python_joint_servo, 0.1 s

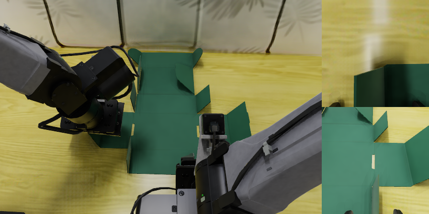R joints 91 96 39 -35 61 91, 136 -85 62, 87 0 -49, 2 -100 3, 39. L joints -49 91 38 -18 -22 -45, 244 134 17, 48 3 -88, -1 -100 -4, 71. Camera -148 -21 514, 67 3 -75, 5 -100 0
right.servo_j([1.596, 1.676, 0.680, -0.613, 1.069, 1.591])
right.gripper.move(0.039)
left.servo_j([-0.861, 1.593, 0.672, -0.322, -0.383, -0.784])
left.gripper.move(0.071)

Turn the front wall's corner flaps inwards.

right.servo_j([1.622, 1.818, 0.644, -0.504, 1.239, 1.692])
right.gripper.move(0.038)
left.servo_j([-0.860, 1.599, 0.670, -0.338, -0.374, -0.776])
left.gripper.move(0.072)
